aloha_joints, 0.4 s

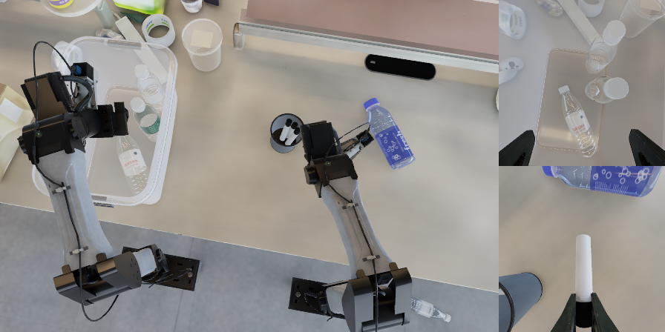R joints 22 90 68 -51 24 64, 336 -167 134, 40 -27 -88, -69 -72 -9, 15. L joints 29 83 90 -69 12 14, 313 363 265, 51 4 -86, 19 -98 6, 92. Camera 60 -4 1064, 24 4 -97, 17 -98 0
[0.508, 1.454, 1.579, -1.200, 0.214, 0.247, 0.99, 0.384, 1.568, 1.188, -0.896, 0.412, 1.112, 0.16]

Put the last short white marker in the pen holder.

[0.508, 1.454, 1.579, -1.200, 0.214, 0.247, 1.00, 0.301, 1.902, 1.927, -1.378, -0.127, 1.575, 0.00]
